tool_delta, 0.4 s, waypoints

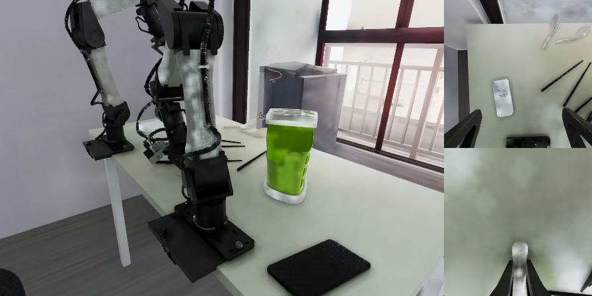R -96 348 719, 23 97 -5, 22 0 98, 14. L -197 57 1167, 39 88 27, 59 -2 -80, 94. Camera 362, 0 36 93, 100 0 0

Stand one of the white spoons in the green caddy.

R495500477501502501495 L509508508500500501495
